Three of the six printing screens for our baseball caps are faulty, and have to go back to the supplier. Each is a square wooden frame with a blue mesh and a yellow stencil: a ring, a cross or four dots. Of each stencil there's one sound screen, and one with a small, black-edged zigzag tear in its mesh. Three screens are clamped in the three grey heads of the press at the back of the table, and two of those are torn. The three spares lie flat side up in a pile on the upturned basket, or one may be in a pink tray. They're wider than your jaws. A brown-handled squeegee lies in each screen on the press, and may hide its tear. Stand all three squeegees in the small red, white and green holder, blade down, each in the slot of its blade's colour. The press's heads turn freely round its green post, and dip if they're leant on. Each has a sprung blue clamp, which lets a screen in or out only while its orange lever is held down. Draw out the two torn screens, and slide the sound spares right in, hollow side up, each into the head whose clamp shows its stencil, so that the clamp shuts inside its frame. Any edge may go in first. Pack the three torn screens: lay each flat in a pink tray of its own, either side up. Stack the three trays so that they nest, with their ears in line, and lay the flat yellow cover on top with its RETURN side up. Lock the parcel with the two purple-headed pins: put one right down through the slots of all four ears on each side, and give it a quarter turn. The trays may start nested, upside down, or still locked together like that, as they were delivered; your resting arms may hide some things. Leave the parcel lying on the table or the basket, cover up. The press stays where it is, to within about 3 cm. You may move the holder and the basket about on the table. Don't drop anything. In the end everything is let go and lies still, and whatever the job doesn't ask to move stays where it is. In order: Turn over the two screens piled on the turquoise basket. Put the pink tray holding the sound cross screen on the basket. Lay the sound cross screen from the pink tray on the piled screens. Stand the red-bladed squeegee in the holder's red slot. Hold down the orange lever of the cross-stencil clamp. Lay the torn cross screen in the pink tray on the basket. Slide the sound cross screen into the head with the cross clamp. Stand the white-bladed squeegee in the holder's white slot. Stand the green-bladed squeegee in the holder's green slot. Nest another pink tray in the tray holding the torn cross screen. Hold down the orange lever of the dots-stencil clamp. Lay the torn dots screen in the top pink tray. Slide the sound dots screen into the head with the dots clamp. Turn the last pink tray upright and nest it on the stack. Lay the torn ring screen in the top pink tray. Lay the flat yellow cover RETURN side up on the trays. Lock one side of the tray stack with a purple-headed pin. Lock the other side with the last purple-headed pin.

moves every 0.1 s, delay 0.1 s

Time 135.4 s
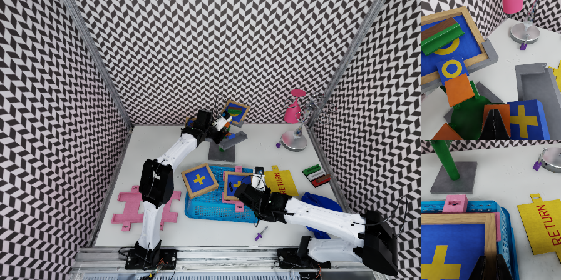C551 R544691344506563578600501492013 L519679409569555548556502417000

L501509497497500501500
L501509497497500501500
L501509497497500501500
R500501500 L501509497497500501500
R500502500 L501509497497500501500
R501503500 L501509497497500501500
R501505500 L501509497497500501500
R501506500 L501509497497500501500
R501507500 L501509497497500501500
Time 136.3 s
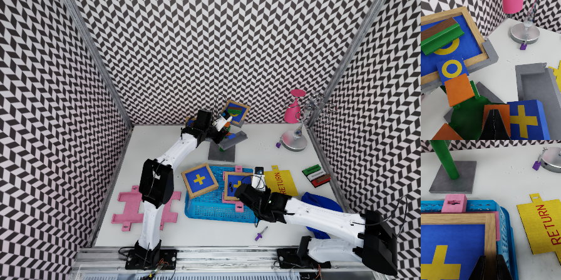C551 R544691344506563578600501492013 L519679409569555548556502417000

R501510500 L501509497497500501500
R502513499 L501509497497500501500
R502512499 L501509497497500501500
R503512499499499499490 L501509497497500501500
